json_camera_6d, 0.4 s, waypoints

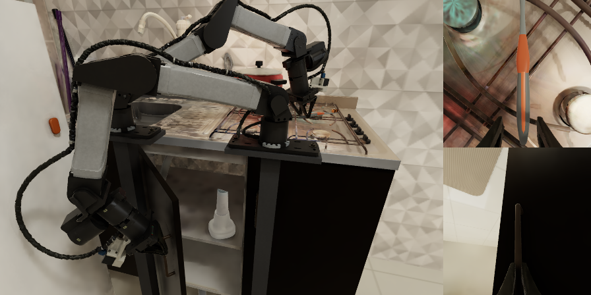R -145 254 603, 53 73 44, -22 -39 90, 8. L 286 -120 848, 31 80 52, 43 37 -83, 38. Camera 703, 0 -92 -40
{"right": {"position": [-0.145, 0.254, 0.603], "rotation": [-0.822, 0.567, 0.047, -0.216, -0.388, 0.896], "gripper": 0.008}, "left": {"position": [0.286, -0.120, 0.848], "rotation": [0.847, -0.481, 0.226, 0.429, 0.367, -0.826], "gripper": 0.038}}

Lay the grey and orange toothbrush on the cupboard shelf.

{"right": {"position": [-0.145, 0.254, 0.603], "rotation": [-0.824, 0.565, 0.036, -0.227, -0.389, 0.893], "gripper": 0.002}, "left": {"position": [0.285, -0.109, 0.850], "rotation": [0.851, -0.471, 0.232, 0.429, 0.368, -0.825], "gripper": 0.037}}
